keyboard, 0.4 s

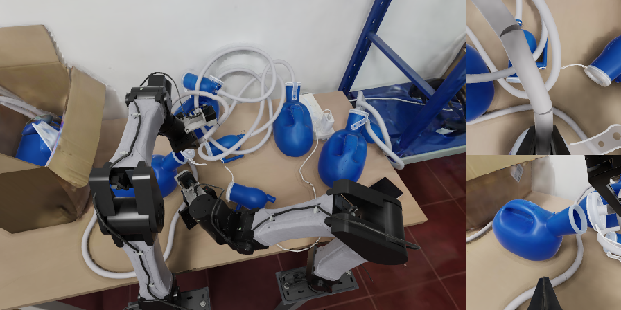R -131 646 352, -61 34 72, 76 -1 65, 0. L -113 613 501, 41 88 25, 39 8 -92, 15. Camera 793, 0 80 60, 100 0 0

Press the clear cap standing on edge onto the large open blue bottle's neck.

L> x15
